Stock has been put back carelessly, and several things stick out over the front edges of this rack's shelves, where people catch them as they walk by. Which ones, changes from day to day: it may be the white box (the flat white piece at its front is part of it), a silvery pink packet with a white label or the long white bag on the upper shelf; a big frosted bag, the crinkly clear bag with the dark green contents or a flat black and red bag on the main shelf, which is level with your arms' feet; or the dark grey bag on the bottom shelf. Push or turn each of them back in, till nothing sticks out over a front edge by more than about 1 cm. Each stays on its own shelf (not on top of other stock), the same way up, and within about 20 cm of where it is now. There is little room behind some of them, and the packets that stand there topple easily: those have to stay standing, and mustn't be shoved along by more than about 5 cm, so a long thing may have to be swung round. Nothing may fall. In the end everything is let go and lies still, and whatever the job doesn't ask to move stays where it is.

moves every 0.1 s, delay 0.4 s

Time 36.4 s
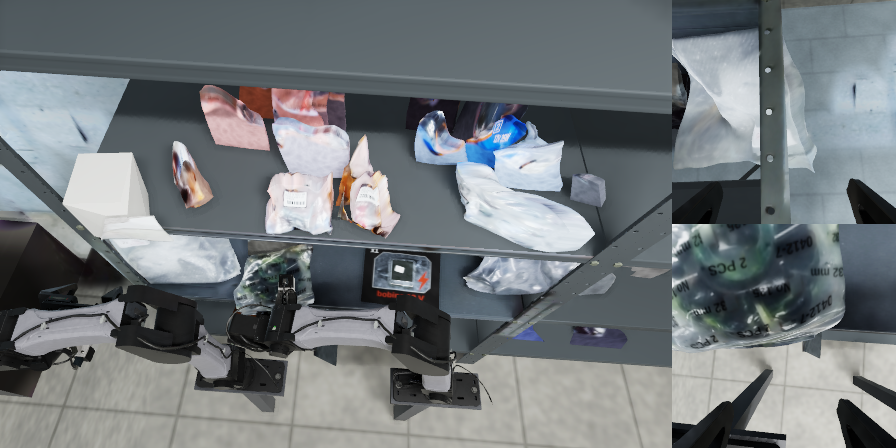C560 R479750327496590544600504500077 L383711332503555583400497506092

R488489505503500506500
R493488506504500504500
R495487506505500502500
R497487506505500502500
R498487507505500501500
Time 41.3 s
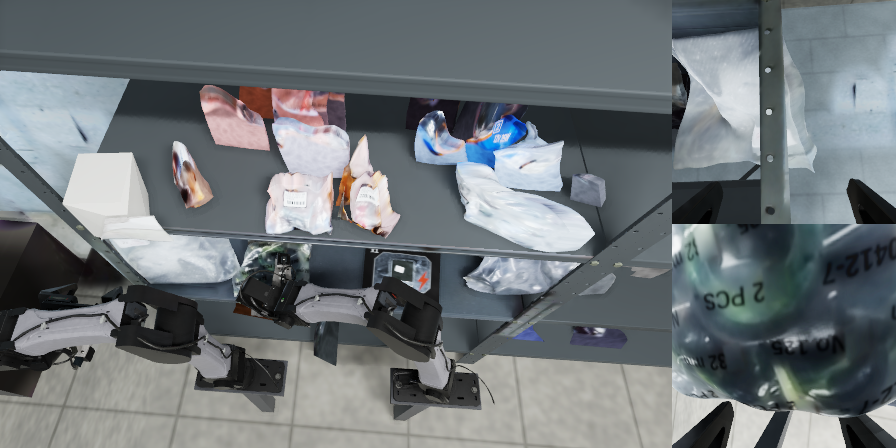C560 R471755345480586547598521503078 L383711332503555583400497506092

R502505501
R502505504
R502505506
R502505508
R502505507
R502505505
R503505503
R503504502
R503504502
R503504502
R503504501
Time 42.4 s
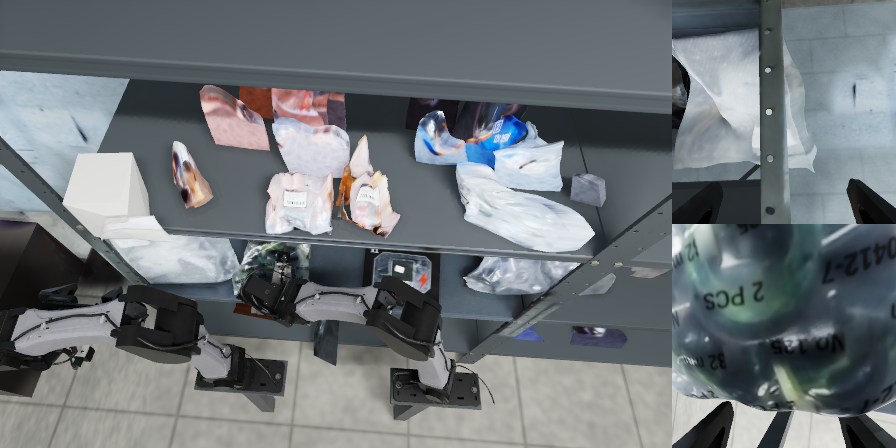C560 R471755347480585548598521503078 L383711332503555583400497506092

R503504502
R503504502
R503504502
R503504501
R503504501
R503504501
R502504498
R502504495
R504504483500495495500
R507504472502491493500
R514506465505480487500
R521505461506471481500
R522500462507464479481
R519492464507460481481
R521494468507458481470
R523500471506458480480
R531516476505459478470
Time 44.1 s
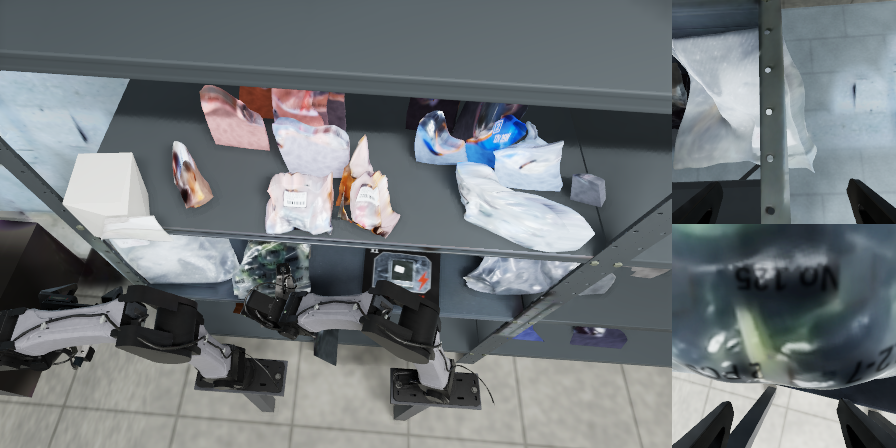C560 R478762340486585550597502523069 L383711332503555583400497506092

R536529480504460477480
R536544482502468481470
R530552484501476486480
R521563483502485492494
R518571481503490494500
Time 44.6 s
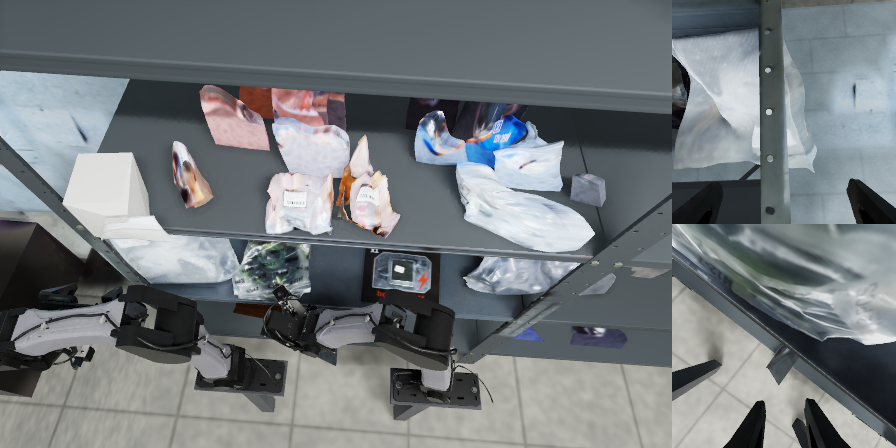C560 R490768334488585551578477558025 L383711332503555583400497506092

R506571476509492499500
R493567472514492504500
R483563469519492512500
R478559471521494519500
R472555475520497530500
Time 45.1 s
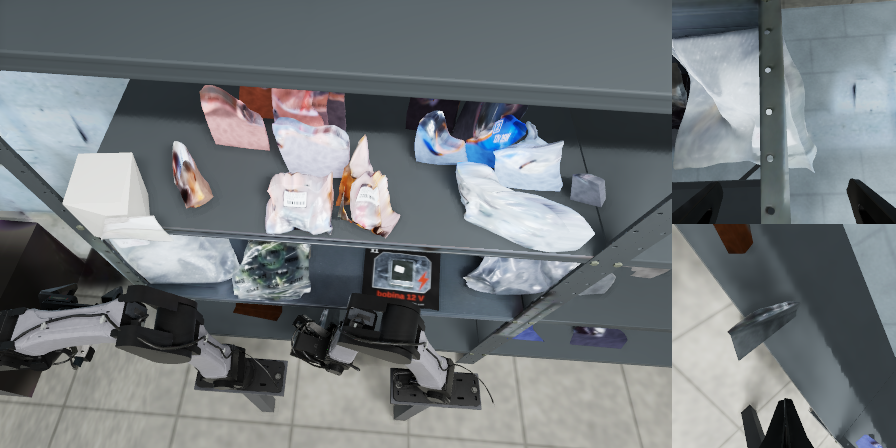C560 R508798330498585553555457571000 L383711332503555583400497506092

R472554476519498537500
R474550482512503543500
R475547486506507546500
R472538494497511548500
R471535500492514547500
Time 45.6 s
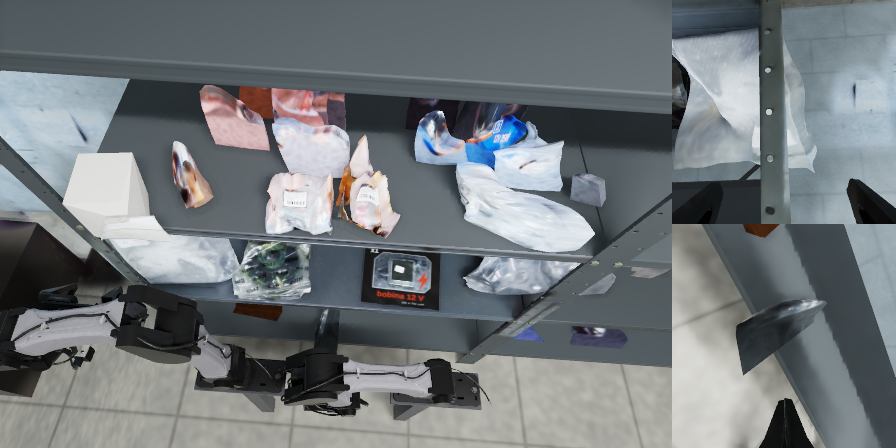C560 R507828320481566573552444564000 L383711332503555583400497506092

R472529504488513542500
R473527507486513538500
R477521506486509530500
R480517502488506523500
R484512496490501515500
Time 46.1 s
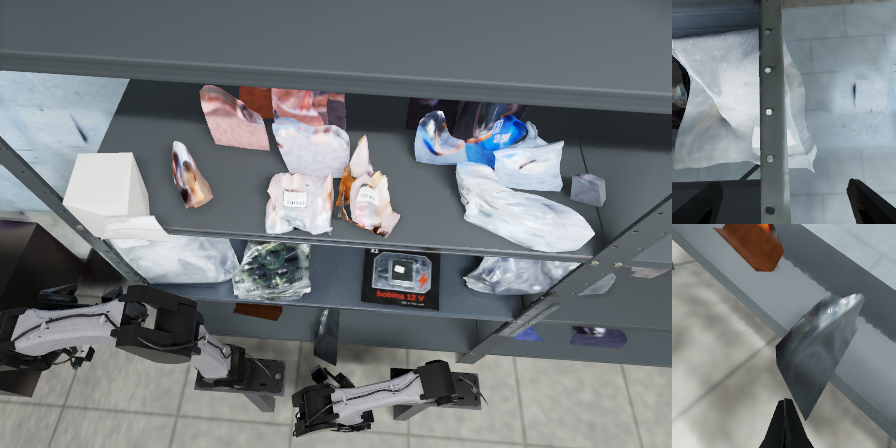C560 R501848320461545580582478553000 L383711332503555583400497506092

R485509492492498509500
R488508490493496504500
R489508489494495501500
R490508489494495500500
R490509489494495499500
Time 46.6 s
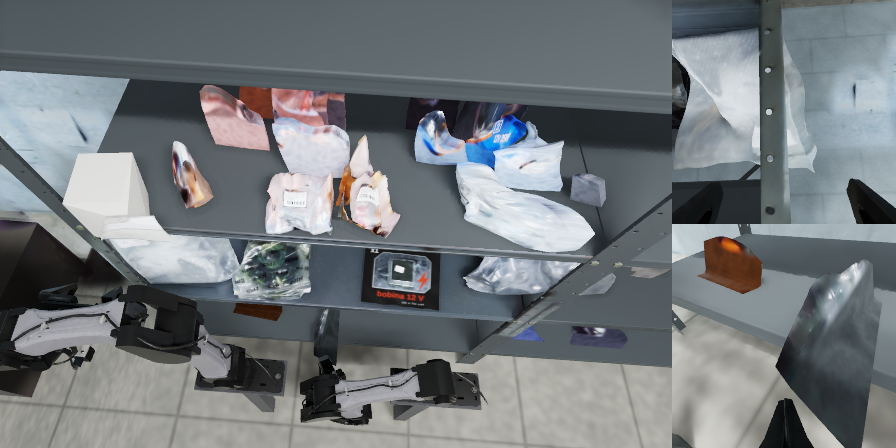C560 R497853326459538583591508541000 L383711332503555583400497506092

R491509489494495499500
R492509489495495498500
R494507491497496497500
R497505494498497497500
R498503496499498498500
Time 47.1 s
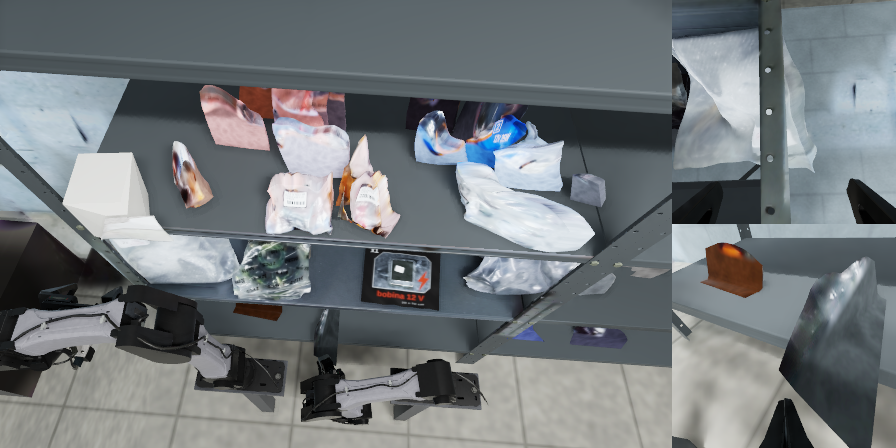C560 R496853325457539582590512541000 L383711332503555583400497506092

R497501497
R497499498
R498498499
R498497500
R497497501
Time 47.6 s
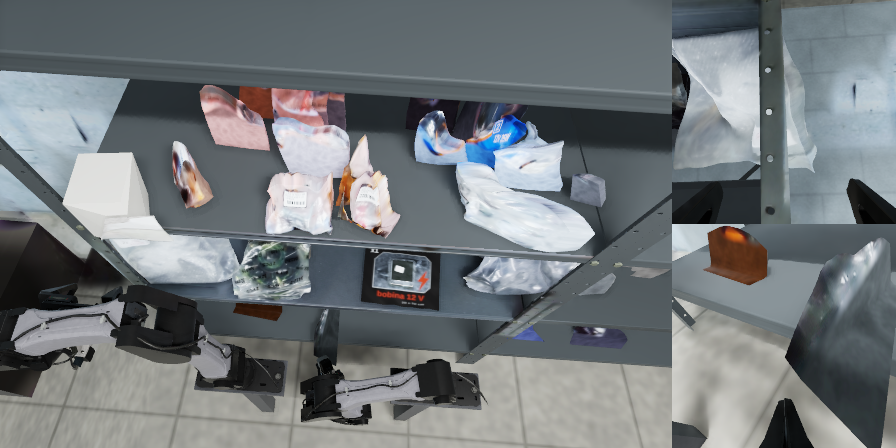C560 R496856324456542579589512543000 L383711332503555583400497506092

R497497501
R497497501
R497497501
R497497501
R497497501
R497498502
R497498503501501501500
R500498508501503500500
R503498514501505499500
R507498523502508499500
R508498529502510498500
R509498531502510498500
R510498531502510498500
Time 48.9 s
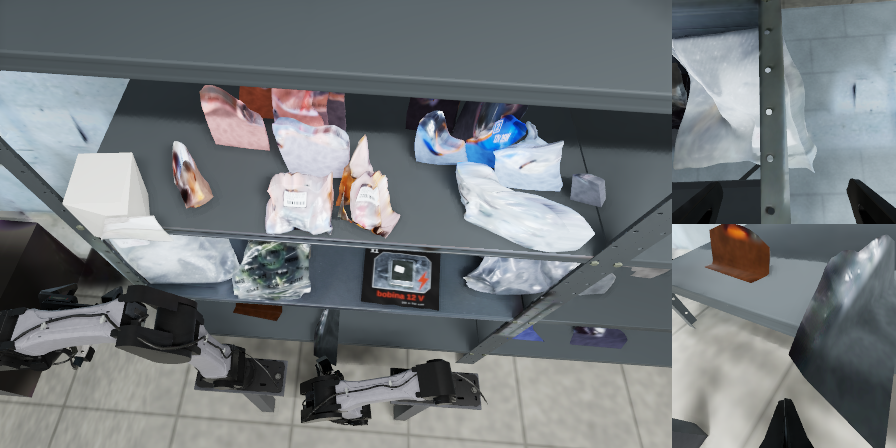C560 R495856324456543579590512543000 L383711332503555583400497506092

R510498532502510498500
R510498531502510498500
R509498530502510499500
R508498529502509499500
R507498525502508499500
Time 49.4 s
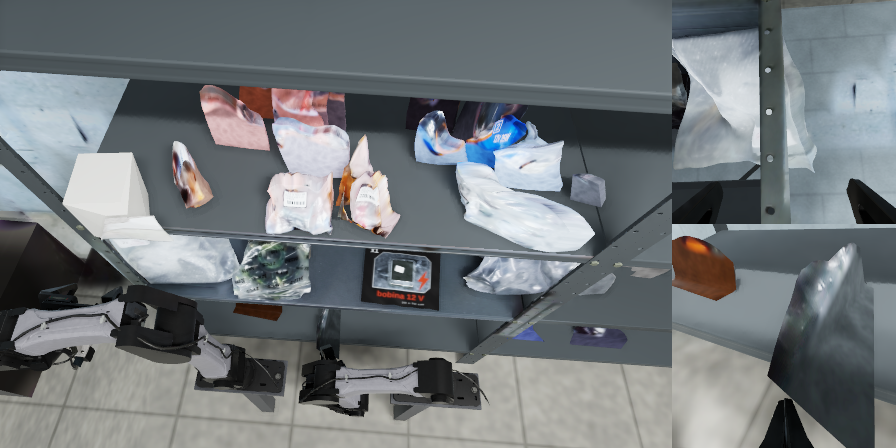C560 R499855334468542585594510531000 L383711332503555583400497506092

R507498521501506499500
R505499514501504499500
R503499509
R500499505
R501499504
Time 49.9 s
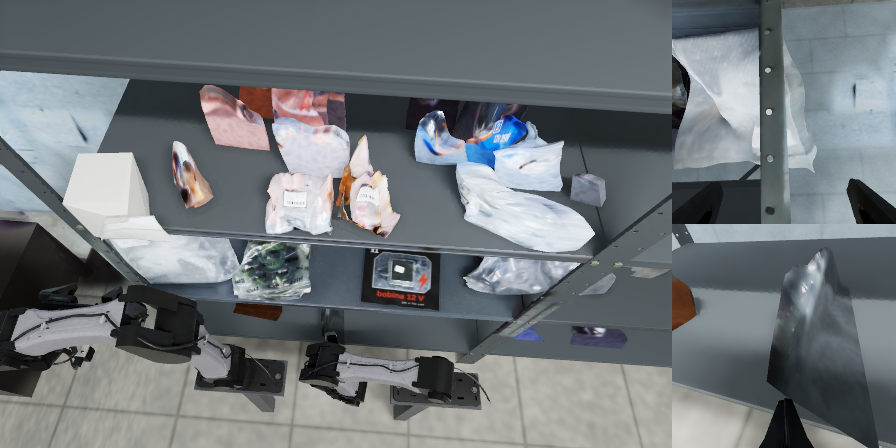C560 R503855345479541589598509519000 L383711332503555583400497506092

R501499504
R500499504
R500499503
R500499502
hold
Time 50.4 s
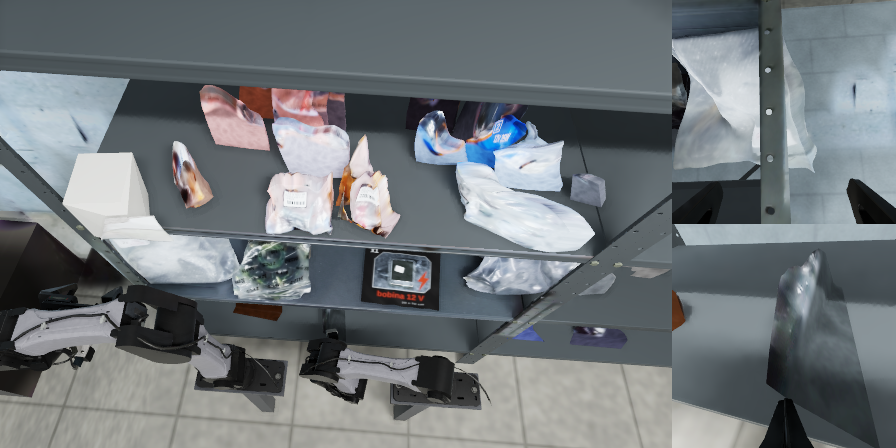C560 R504855347482540590598508517000 L383711332503555583400497506092

hold
R499499497 L501497500500500501477
R498499494500499501500 L503494499500499503477
R495499480500495501500 L510480497502498511465
R493498466500491501500 L518465495503497518476
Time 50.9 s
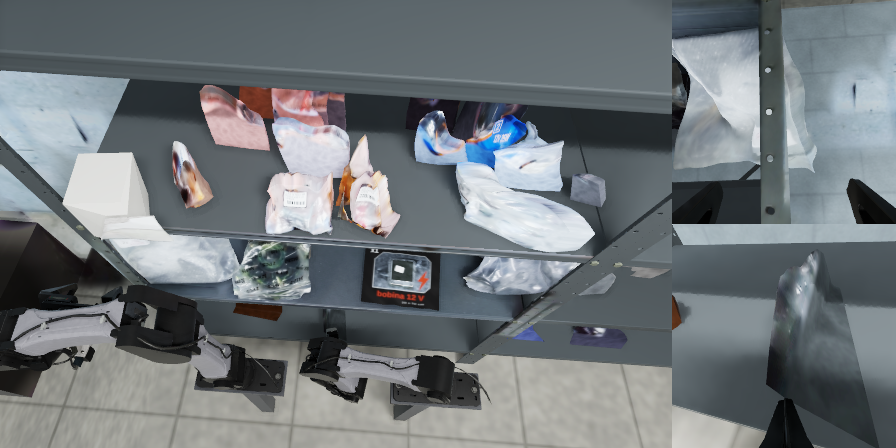C560 R504855348482540590598507516000 L383711332503555583400497506092

R502494451503491503500 L527448493503496530465
R518489443505494504500 L531438492504495537476
R532480451507498504500 L534439494503495541465
R542474462507502503500 L533442496503496542476
R539472478507505503523 L530448498500497542492
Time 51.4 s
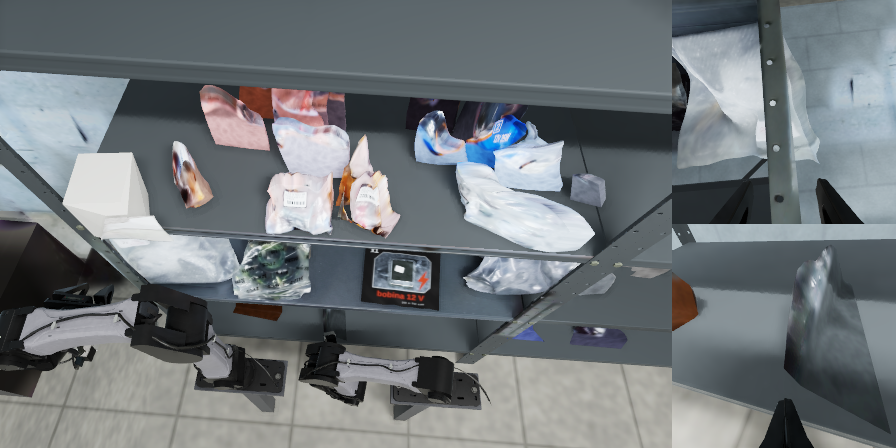C560 R501855342476540588597508523000 L386705331497555584401488504042

R534474487506505502523 L527450498498498543500
R527482496506505501539 L526453501495499544500
R525488501506504498524 L527454502493499545500
R522493504506503496535 L527457506492500544500
R519495504506502495524 L526459507491501542500
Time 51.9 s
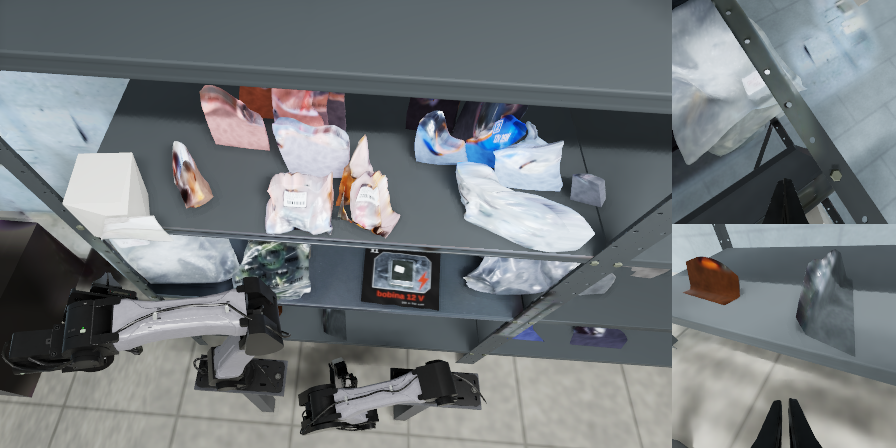C560 R507847322466536587594514532022 L403681328462541583421439495000

R516495503505501495536 L520467508492503535500
R514495502505500495524 L515472508493504530500
R514495502505500494512 L507479505494504523500
R512496502505500495500 L504484503495503518500
R508497502504500496500 L500488500496502514500
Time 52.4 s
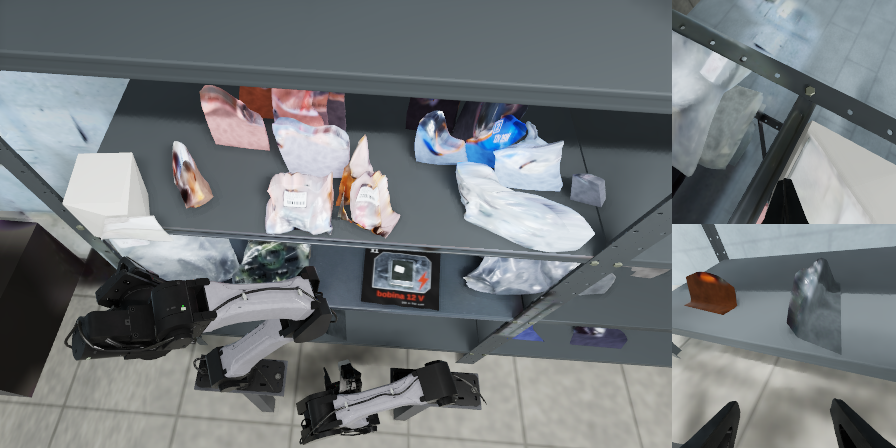C560 R510845321467534588594516528074 L415667330445525579454411497000

R505498501502500497500 L499491499496501511500
R503499501 L499492500496501511500
L499493500496501509500
L499493500496501509500
L499494500497501507500
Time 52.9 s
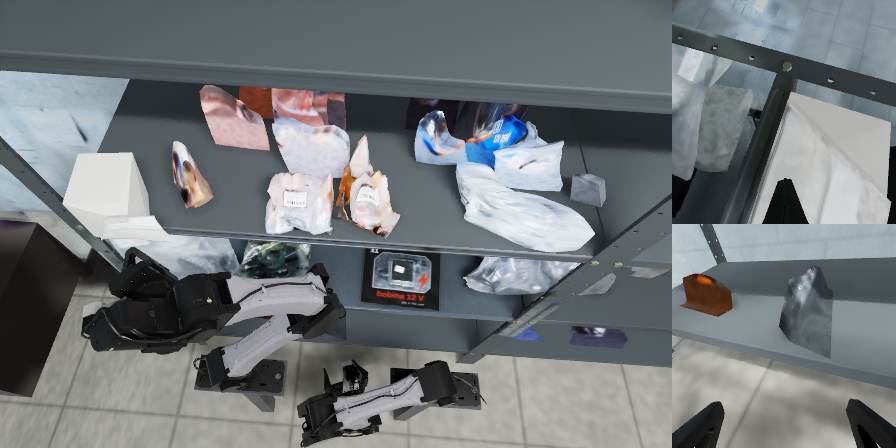C560 R513844322469532590595511529091 L419663331443518580469405499000

L500495500497501506500
L500497500498501504500
L501498500499500503500
hold
hold
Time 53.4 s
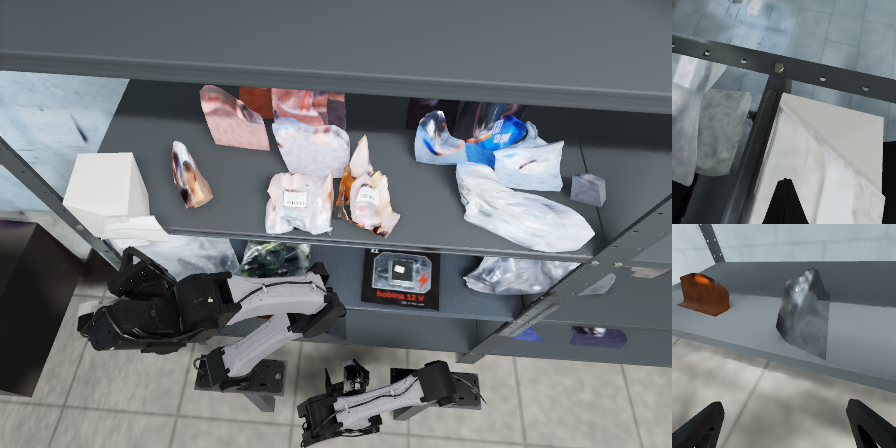C560 R514844322469532590595510529091 L418662331443516580474403501000

hold
hold
hold
L500500501500501499500
L500500501
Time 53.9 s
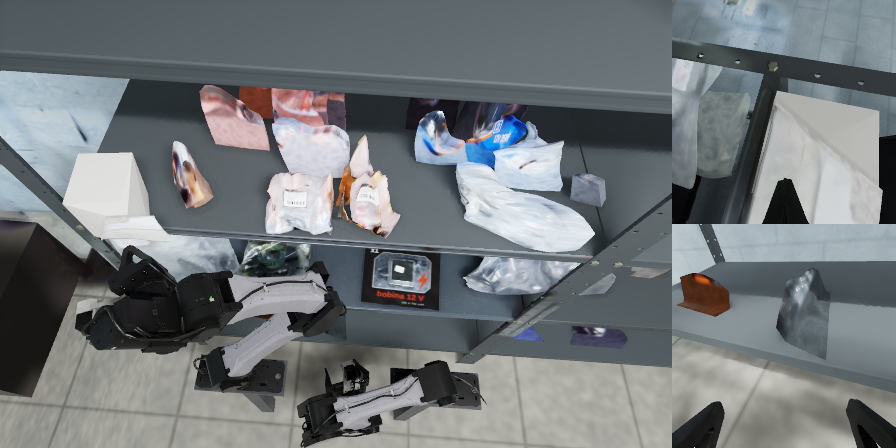C560 R514844322469532590595510529091 L419661331442515580478403503000

L499501504500506499500
L497501506500510498500
L495501511500517497500
L492500513501520496500
L492499516500522497500
L495498518499522499500
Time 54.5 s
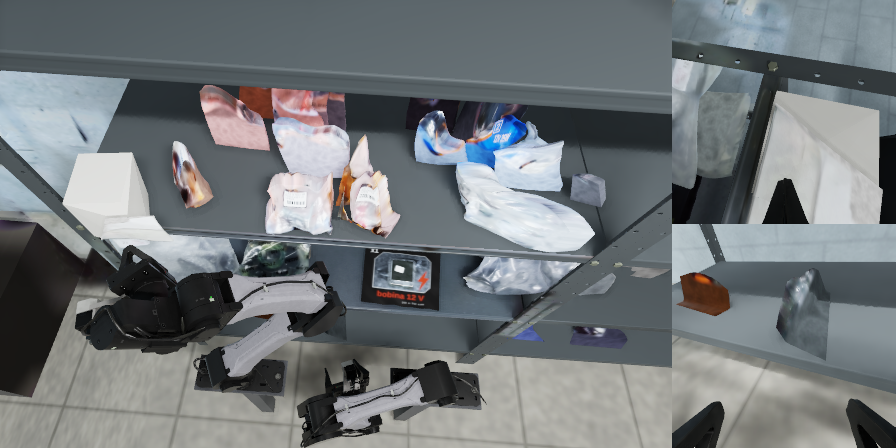C560 R514844322469532590595510529091 L419661332445515582478402504000

L497497522498523501500
L498498524498523501500
L499499525498523501500
L498499525498522501500
L499499522499518501500
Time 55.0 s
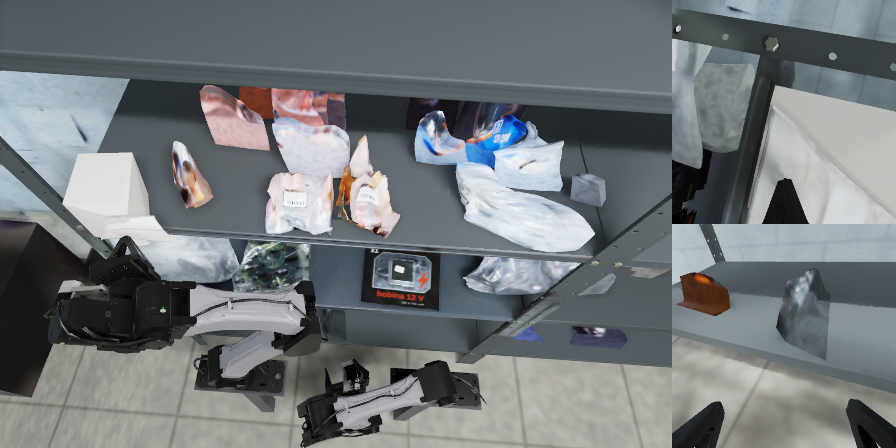C560 R514844322469532590595510529091 L415661338470518594478403511000

L501499519499515500500
L502500513499510499500
L505497509500507500500
L506499505500504498500
L505499504500503497500
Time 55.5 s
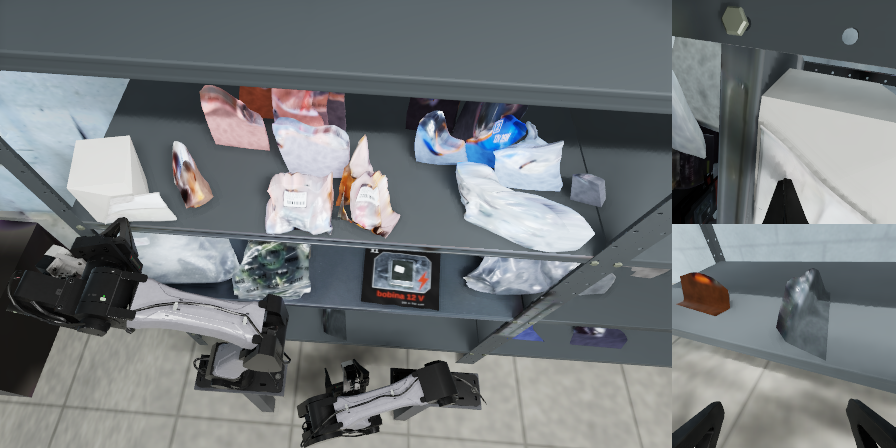C560 R514844322469532590595510529091 L412662347495520598484403519000

L505499504500503497500
L505499504500503496500
L505499503500503497500
L504500503500502497500
L503500501500501497500
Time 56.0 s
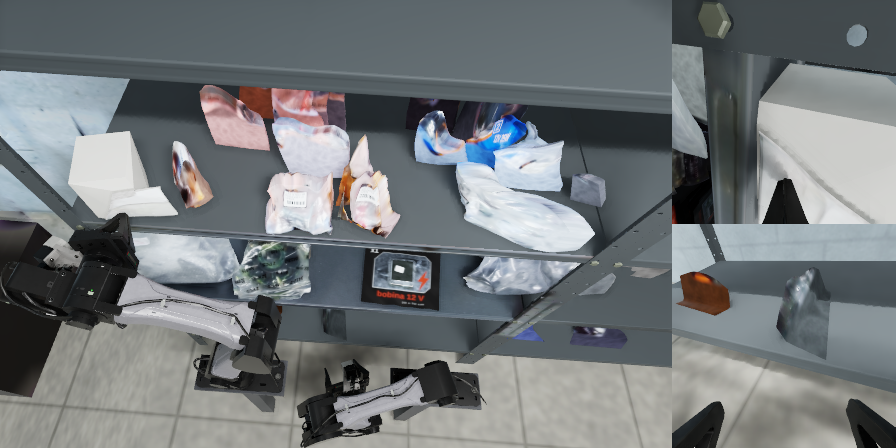C560 R514844322469532589595510529091 L412662348498520598487403520000

L502500501
hold
hold
hold
hold
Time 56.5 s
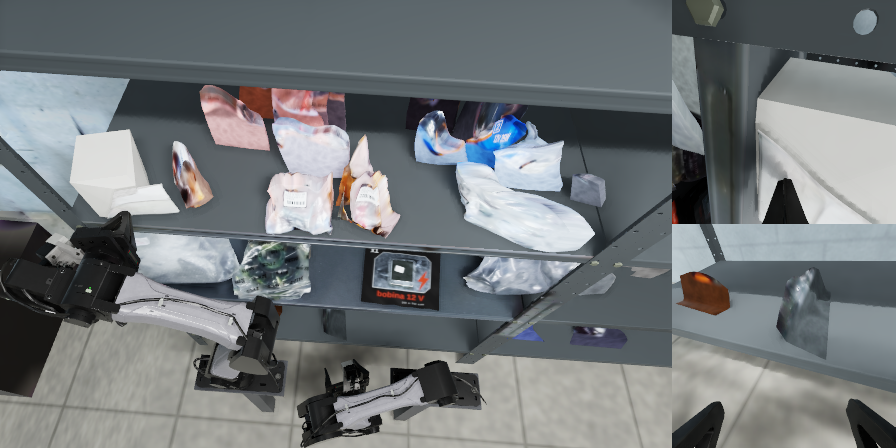C560 R514844322469532589595510529091 L413662349501521598486403521000

L500500498501498499500
L501499496501497499500
L503499486501490499500
L506500478502484499500
L499496468502476497500
L491493464503473495500
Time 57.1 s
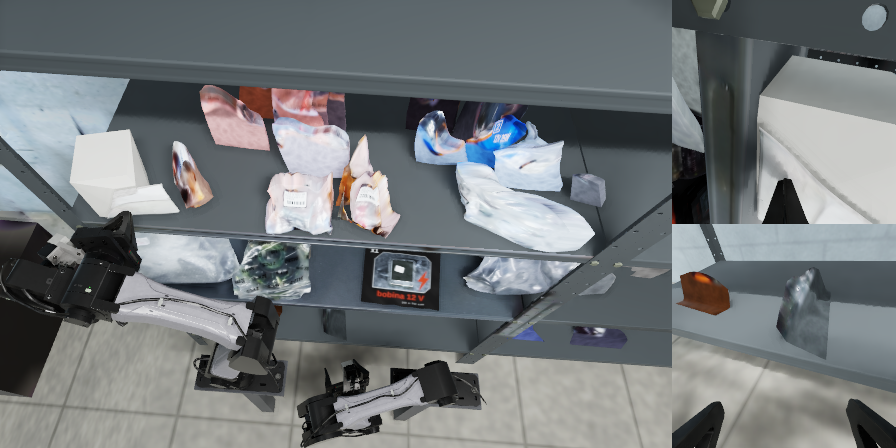C560 R514844322469532589595510529091 L413662349501521598483404520000

L474488468504478493500
L463484472504485492500
L462479478504491495531
L458483478504494495531
L468490482503495496540
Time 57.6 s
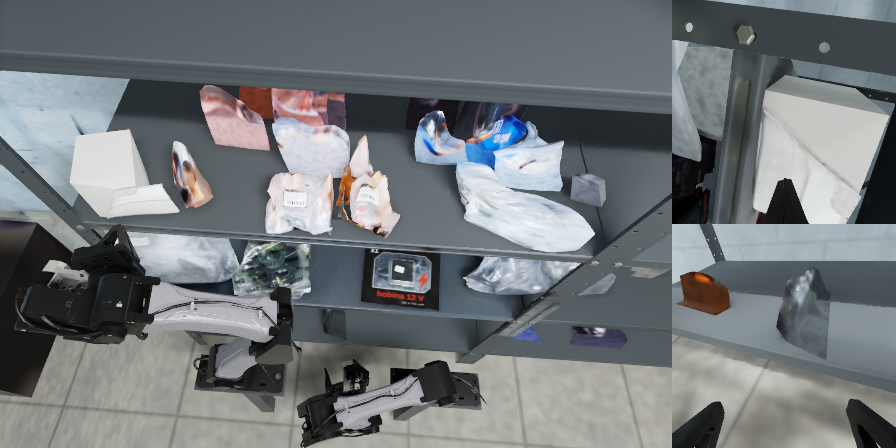C560 R514844322469532589595510529091 L411658338474518595478403512000

L478491485502496498531
L492493491501498501540
L496495494501498501537
L497500495501499500522
L498501495500498500507
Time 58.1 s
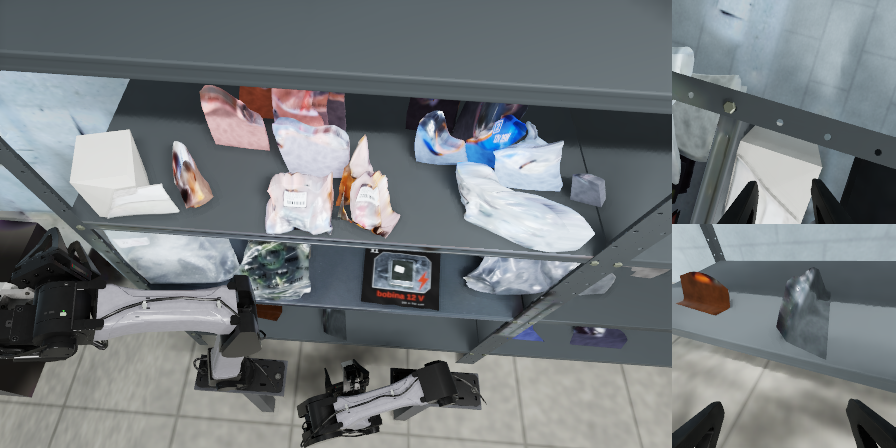C560 R514844322469532589595510529091 L395652331468516593470405506048

L497501495
L497501495
L498501495
L498501496
L499501498
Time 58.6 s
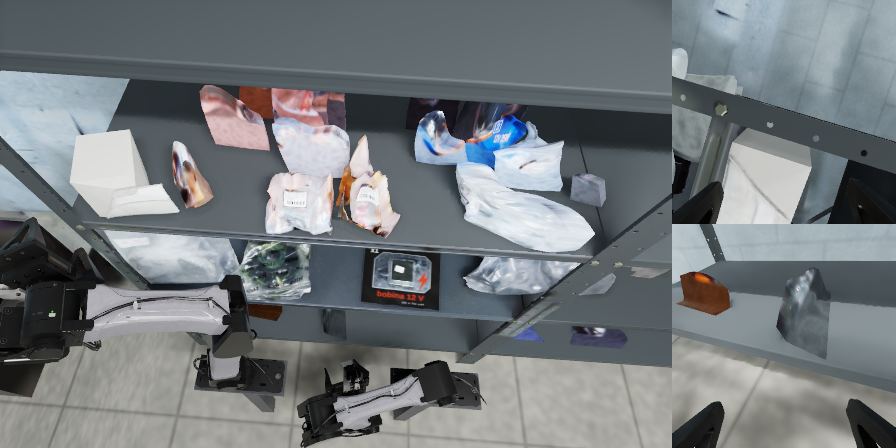C560 R514844322469532589595510529091 L394650331468515594470405505091

hold
hold
hold
hold
hold
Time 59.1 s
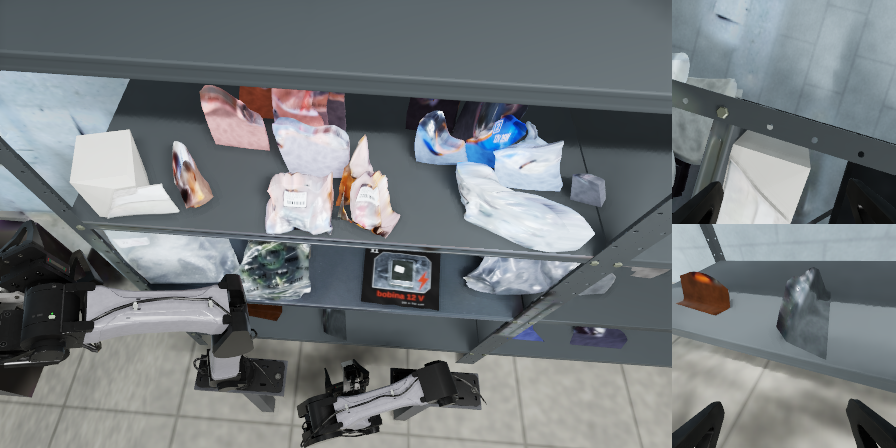C560 R514844322469532589595510529091 L394650330467515593471405505091

hold
hold
hold
hold
hold
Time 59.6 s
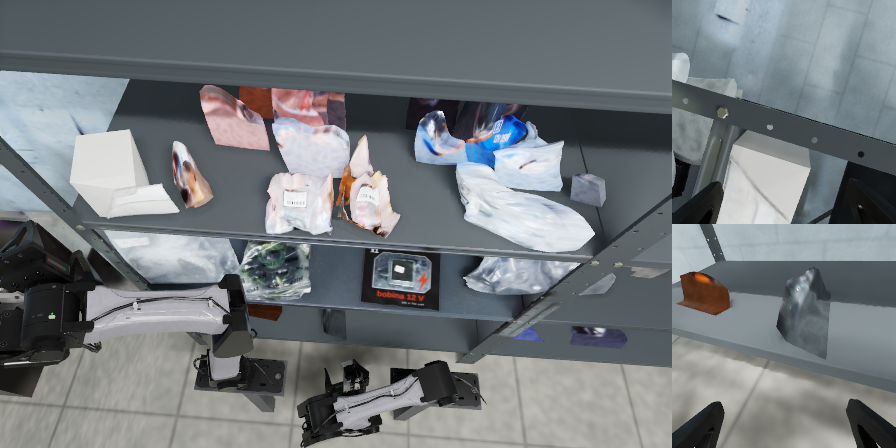C560 R514844322469532589595510529091 L394650330467515593471405505091

hold
hold
hold
hold
hold
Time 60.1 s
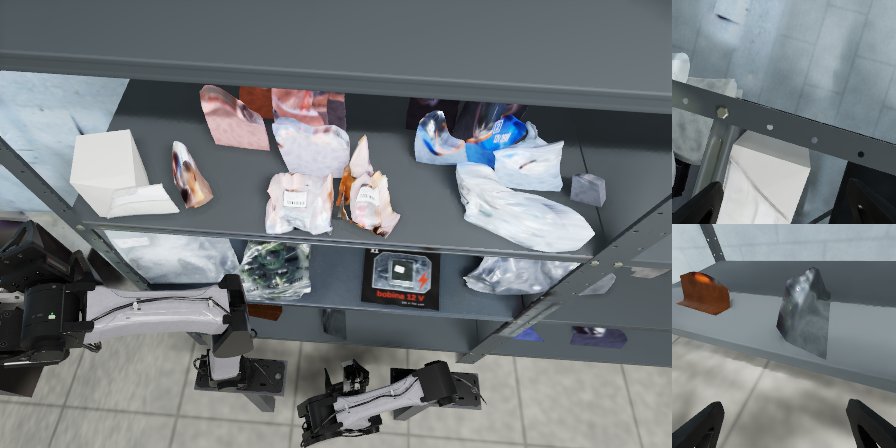C560 R514844322469532589595510529091 L394650330467515593471405505091

done
